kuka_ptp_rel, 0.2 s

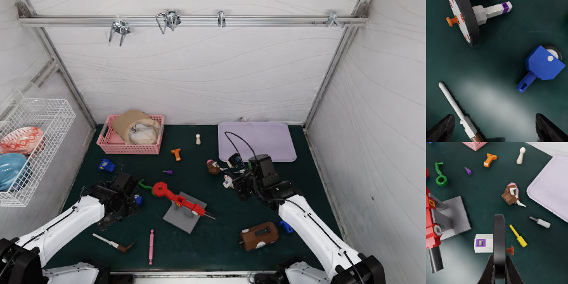R joints 27 66 50 -30 -10 -15, 291 -148 188, 55 44 -71, 64 -77 2, 12. L joints -19 71 43 -52 -19 -48, 216 286 81, 23 27 -94, 54 -83 -10, 89. Camera -125 -61 900, 65 -1 -76, -1 -100 0

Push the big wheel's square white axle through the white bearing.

R: GRIP(0.0)
L: PTP_REL {A1 -1.15, A2 -9.71, A3 -7.58, A4 5.52, A5 -0.68, A6 11.87}
